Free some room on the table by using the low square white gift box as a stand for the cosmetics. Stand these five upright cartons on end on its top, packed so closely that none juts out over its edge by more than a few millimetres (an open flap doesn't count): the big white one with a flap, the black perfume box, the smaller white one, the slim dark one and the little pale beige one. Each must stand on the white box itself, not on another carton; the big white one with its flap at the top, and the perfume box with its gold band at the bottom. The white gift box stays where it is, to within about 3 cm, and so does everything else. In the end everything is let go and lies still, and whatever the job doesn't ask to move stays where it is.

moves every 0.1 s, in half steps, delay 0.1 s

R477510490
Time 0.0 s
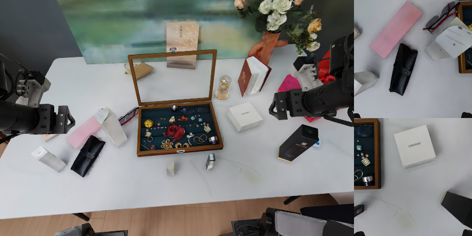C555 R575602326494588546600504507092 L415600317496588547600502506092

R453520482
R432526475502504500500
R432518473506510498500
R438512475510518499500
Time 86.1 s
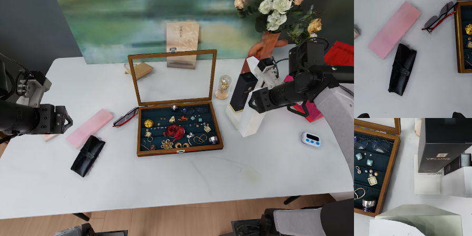C555 R565617346481584551595502532056 L416600317497588547600501505076

R505466544522494506490
R501468546522494506490
R501470542522496506490
R497468534520496505490
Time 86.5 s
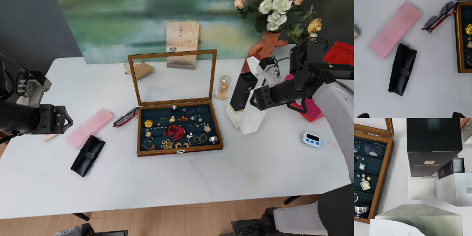C555 R568619350482584551595502531056 L416600317497588547600501505076

R496468530520494505490
R496474528516494505490
R496480530516494505490
R498484530514494505490
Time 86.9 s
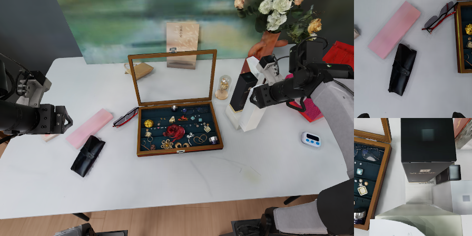C555 R568620352482583553595501531056 L416600317497588547600501505076

R498482530516494505490
R496478524514494505490
R495478520514494505490
R495478518514494505490
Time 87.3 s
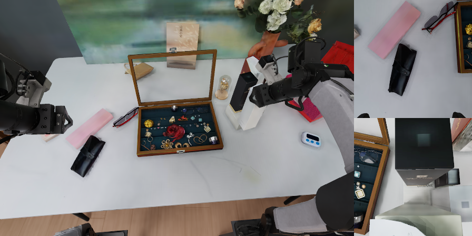C555 R569621354482582554595501531056 L416600317497588547600501505076

R493478516512494505490
R493478516512494505490
R493478514512494505490
R495478514512496505490
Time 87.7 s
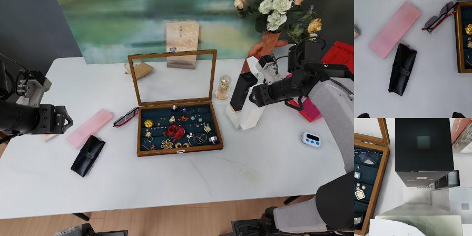C555 R568620355481582554595501531056 L416600317497588547600501505076

R497480510510496503490
R498484506506498500490
R498488502
R498490500
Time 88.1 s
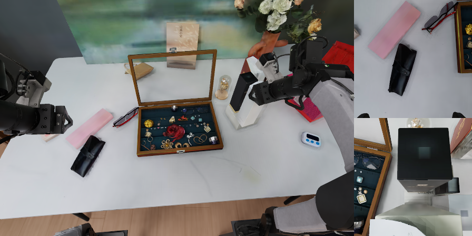C555 R568619356479580557594502533056 L416600317497588547600501505076

R500490500
R500490500
R500490500
R500490500
R500490500
R500492500
R498494500
hold
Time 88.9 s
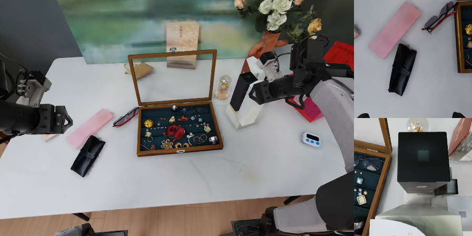C555 R568618357479579557594501533056 L416600317497588547600501505076

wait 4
R502506506
R501510514
R501510514
R501514520
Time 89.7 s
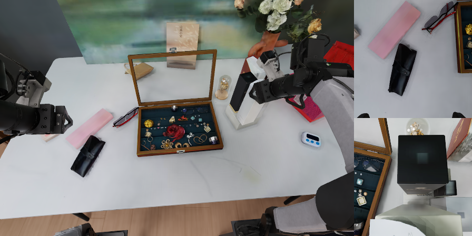C555 R568617357479579558594501533056 L416600317497588547600501505076

R500520524
R500522526
R500520528
R500518530
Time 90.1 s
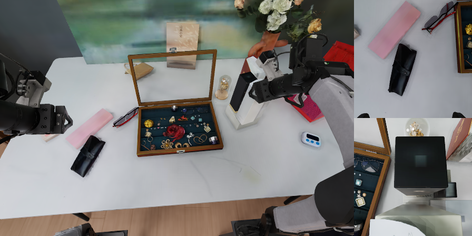C555 R568619358479580557594502533056 L416600317497588547600501505076

R500512528
R498510522
R499510518
R499510516
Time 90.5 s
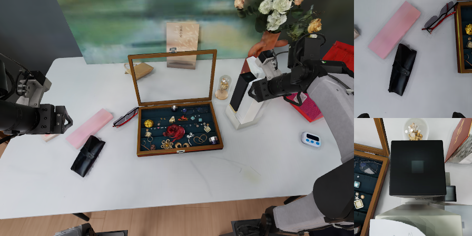C555 R568619360479579557594501533056 L416600317497588547600501505076

R497510516
R497510514
R497510512
R499506508
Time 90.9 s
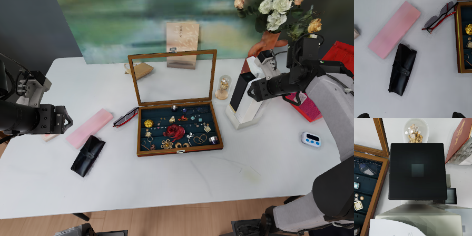C555 R568620361479579557594501533056 L416600317497588547600501505076

R502504504
R504504502
R504504500
hold
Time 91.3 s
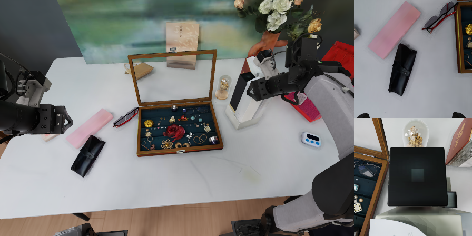C555 R568620362479579558594501533055 L416600317497588547600501505076

hold
hold
hold
R500502498498500500527
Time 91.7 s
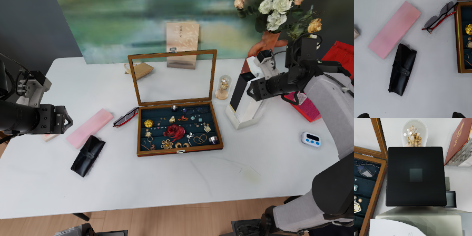C555 R568620362479579558594501533055 L416600317497588547600501505076

R500502498498500500527
R498502496498498500518
R499512490494498500500
R499516488492500501500
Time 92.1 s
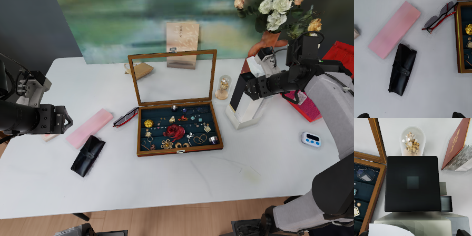C555 R568619364480577560595499533081 L416600317497588547600501505076

R499516488492500501500
R501484480492498499500
R504454474492500499500
R507414466494500500500
R509398461494500502500
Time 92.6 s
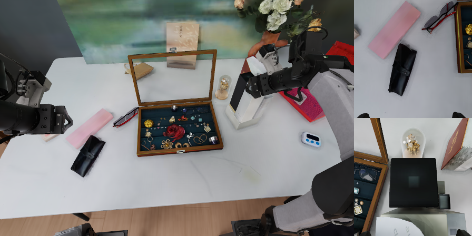C555 R568613363480577561595499533081 L416600317497588547600501505076

R510416453488498501500
R510442447482498503500
R512486447478498502500
R512514451480498503500
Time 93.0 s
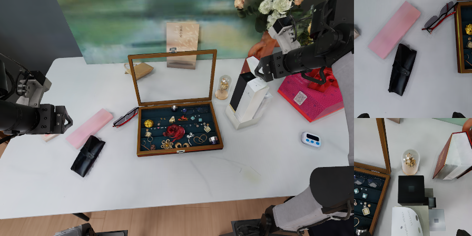C555 R569593360481574564595497532081 L416600317497588547600501505076

R507528456482496503500
R505520462488496503500
R505514462490496503500
R503508464494494504500
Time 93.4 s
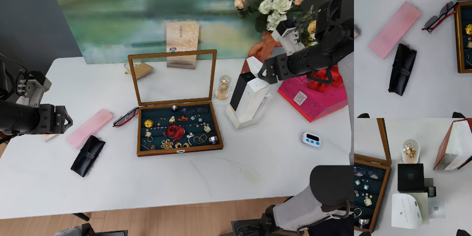C555 R571595356481578559595499531081 L416600317497588547600501505076

R501502466496494502500
R498502470496494502500
R498502474496494502500
R498504476496496502500
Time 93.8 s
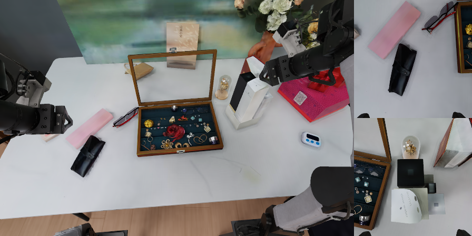C555 R571595355481578559595499531081 L416600317496588547600501505076

R498502476496496502500
R497502480
R499500486
R499502492
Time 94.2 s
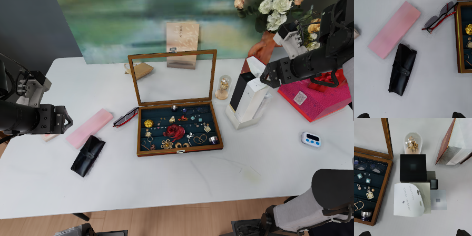C555 R571595353480579558595500533081 L416600317496588547600501505076

R500504498
hold
hold
hold
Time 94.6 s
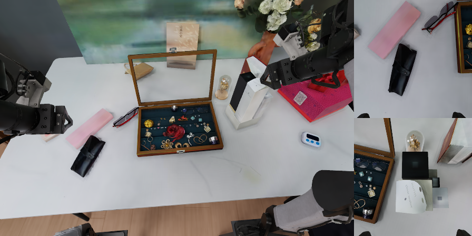C555 R571595352479579557594501533081 L416600317496588547600501505076

hold
hold
hold
hold
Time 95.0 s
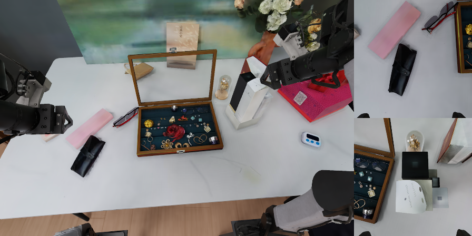C555 R571595352479579557594501533081 L416600317496588547600501505076

hold
hold
hold
hold
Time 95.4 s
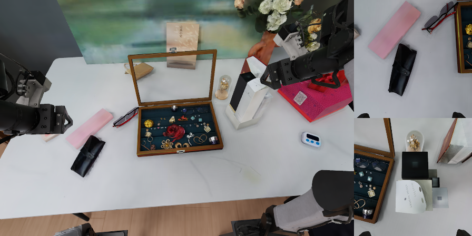C555 R571595352479579557594501533081 L416600317496588547600501505076

hold
hold
hold
hold
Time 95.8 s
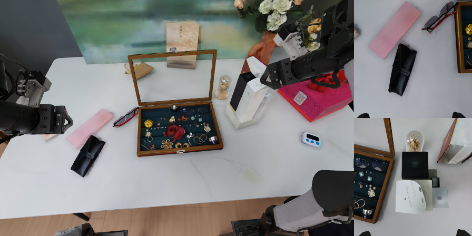C555 R571595352479579557594501533081 L416600317496588547600501505076

done
